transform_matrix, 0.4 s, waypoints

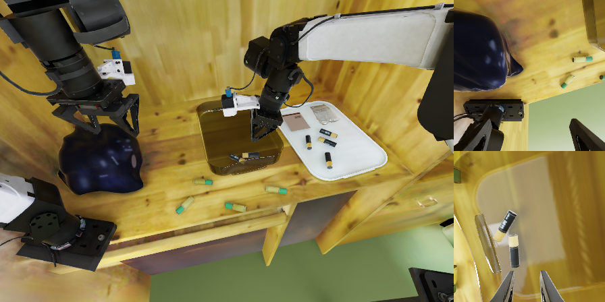R 308 10 67, -14 31 -94, 99 13 -10, 29. L 159 279 201, -1 0 -100, -1 -100 0, 85. Camera -77 -5 439, 64 17 -75, 17 -98 -7
right matrix: -0.085 0.987 -0.139 0.308 0.941 0.126 0.313 0.010 0.326 -0.104 -0.940 0.067; gripper: 0.029
left matrix: 1.000 -0.006 -0.007 0.159 -0.006 -1.000 -0.002 0.279 -0.007 0.003 -1.000 0.201; gripper: 0.085

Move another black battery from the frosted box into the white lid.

right matrix: -0.101 0.976 -0.192 0.297 0.936 0.159 0.313 0.013 0.336 -0.148 -0.930 0.061
left matrix: 1.000 -0.006 -0.006 0.159 -0.006 -1.000 -0.001 0.280 -0.006 0.001 -1.000 0.201
